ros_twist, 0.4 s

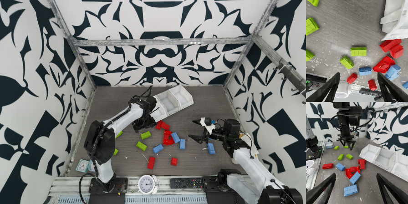R 240 -154 201, 40 89 -23, 91 -41 -1, 89. L 281 112 120, 0 -1 -100, 41 -91 1, 84. Camera -97 63 884, 61 0 -79, -1 -100 -1

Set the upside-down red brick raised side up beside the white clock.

right_twist: {linear: {x: 0.000, y: 0.000, z: 0.000}, angular: {x: 0.00, y: 0.00, z: 0.00}}
right_gripper: {position: 0.089}
left_twist: {linear: {x: 0.001, y: -0.001, z: -0.002}, angular: {x: 0.01, y: 0.00, z: 0.00}}
left_gripper: {position: 0.084}
